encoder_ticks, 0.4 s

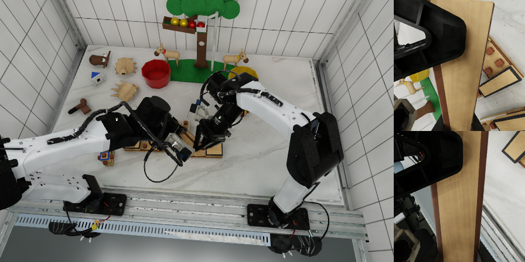R joints 37 98 79 -76 -45 -3, 162 -33 175, -48 53 -70, 41 -57 -71, 31. L joints -51 69 47 -23 2 84, 213 29 168, 40 -57 -72, -53 50 -68, 22. Camera -147 -41 847, 48 3 -88, 7 -100 1
2474,3164,2949,1186,1537,2019,31,1470,2838,2585,1785,2071,3007,22

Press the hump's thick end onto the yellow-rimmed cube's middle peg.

2474,3164,2949,1186,1536,2020,0,1470,2838,2585,1786,2071,3007,43
